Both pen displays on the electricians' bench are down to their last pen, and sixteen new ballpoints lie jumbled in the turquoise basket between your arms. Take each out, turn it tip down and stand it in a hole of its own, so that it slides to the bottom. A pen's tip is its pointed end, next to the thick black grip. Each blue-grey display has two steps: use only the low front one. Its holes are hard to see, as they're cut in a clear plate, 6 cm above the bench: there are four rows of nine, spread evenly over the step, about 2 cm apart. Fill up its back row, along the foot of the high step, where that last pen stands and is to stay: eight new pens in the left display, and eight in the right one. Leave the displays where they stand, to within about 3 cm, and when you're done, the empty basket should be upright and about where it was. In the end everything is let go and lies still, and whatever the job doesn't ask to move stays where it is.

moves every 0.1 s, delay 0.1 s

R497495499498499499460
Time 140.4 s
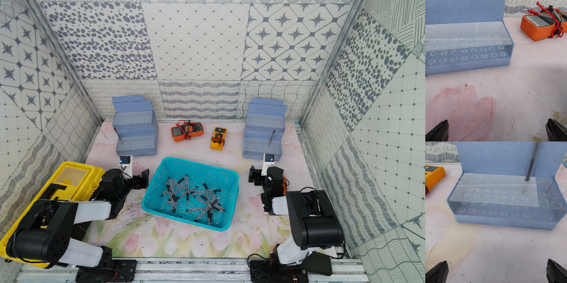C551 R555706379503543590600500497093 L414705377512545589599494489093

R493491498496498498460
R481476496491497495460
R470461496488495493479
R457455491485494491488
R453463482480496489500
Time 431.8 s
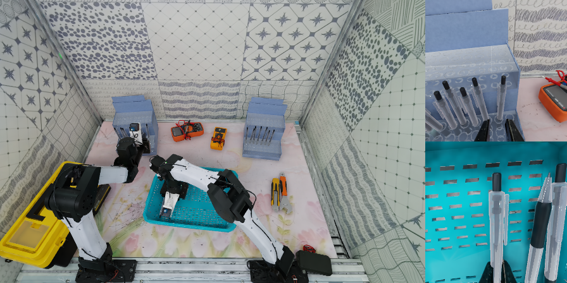C551 R458721346492599490402494521008 L416688415499522598600506499017

R499503501500501500493
R499502501
R499500500
R499488500
R499476500
R499461500
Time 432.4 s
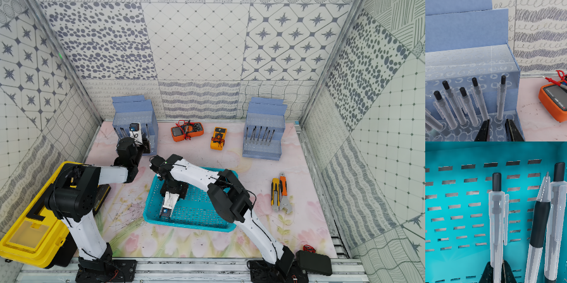C551 R457720346491599490403494522008 L416688415499522598600506499017

R502451499500501500493
R505450496
R510463493
R511467492498501498493
R511471492499501498493
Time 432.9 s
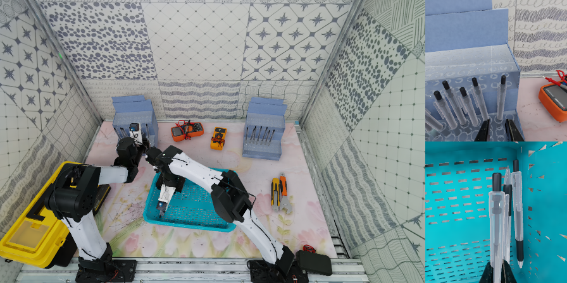C551 R455709348489599492403491523008 L416688415499522598600506499017

R508469493500502500493
R506465495
R505464496
R504462496502501503493
R504463496502501503493
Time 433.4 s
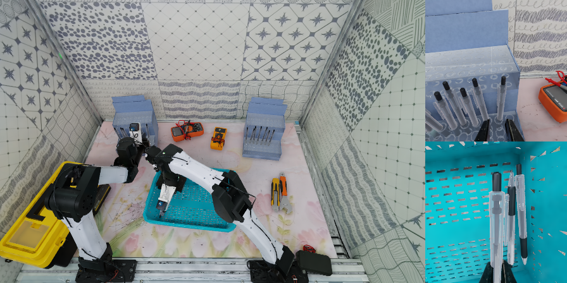C551 R456706347490599492404492525008 L416688415499522598600506499017

R506466495
R505463496502501503493
R504462496502501503493
R504462496502500503493
R504466496502500503493
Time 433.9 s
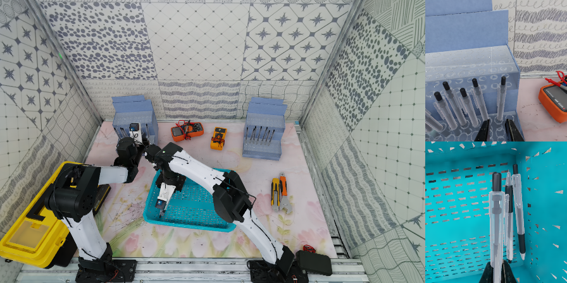C551 R456704347489599492404492527008 L416688415499521598600506499017

R506470495
R506472495
R506472495
R505474496
R502480497
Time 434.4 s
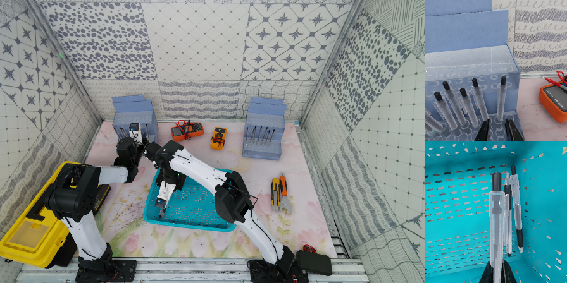C551 R457699347488599493404491527008 L416688415499521598600506499017

R501490499
hold
R500504500
R500504500
R499504501
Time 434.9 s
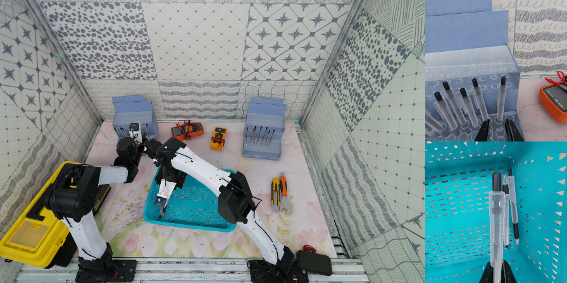C551 R457695346487599494404489526008 L416688415499521598600506499017

R499504501
R499504501
R499504501
R499504501
R499504501
R499504500
R499504500
R499504501
R500504501
R500503500
R500503500
R500503500
R500503500
R500503500
hold
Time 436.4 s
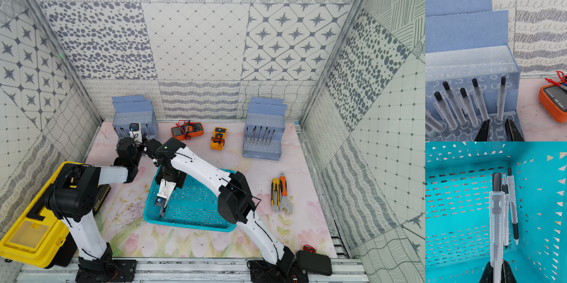C551 R457696346487599494404489526008 L416688415499521598600506499017

hold
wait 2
R501497500500502502493
R502494501500504504493
R504482502501510510493
R503462505503515517493
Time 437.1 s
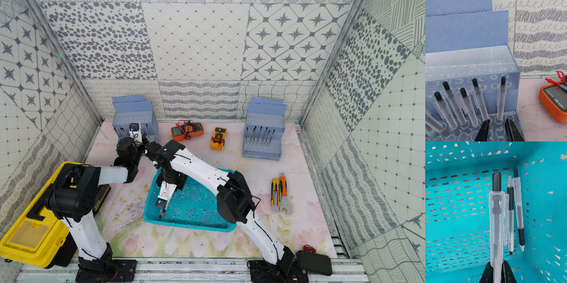C551 R459701345490599491404493528008 L416688415499521598600506499017

R505444510505519524493 L500500500500500500516
R505437517507521528493 L500500500500500500516
R510445519506522528493 L500500500500500500508
R513456520505522526493
R517466522504521526493
